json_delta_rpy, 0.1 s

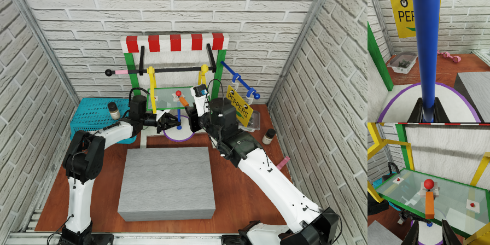R 368 -86 382, 83 48 -28, 50 -87 0, 29. L 445 -34 203, 0 -99 -12, -100 0 0, 12. Camera -115 -57 903, 62 0 -78, 0 -100 1

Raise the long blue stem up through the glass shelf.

{"right": {"position": {"x": -2.6, "y": -1.3, "z": 1.1}, "grip": 0.34}, "left": {"grip": 0.00}}
